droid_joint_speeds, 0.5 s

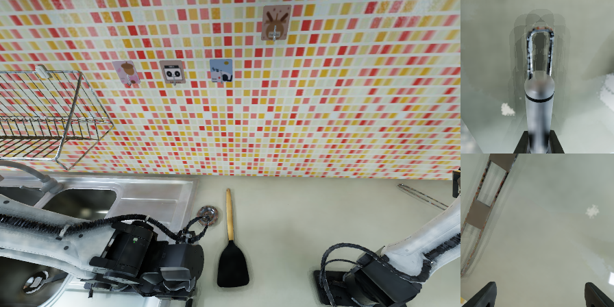R joints -55 116 105 -84 11 75, 184 -627 141, -21 -4 -98, -76 64 14, 79. L joints -90 61 24 -36 7 -90, -24 119 25, -13 -28 -95, 0 -96 28, 16. Camera -80 -4 565, 73 6 -68, 5 -100 -3

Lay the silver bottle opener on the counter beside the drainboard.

[-0.15, 0.19, 0.24, 0.00, 0.00, 0.19, 0.15, 0.00, 0.02, -0.02, 0.03, 0.00, 0.00, 1.00]
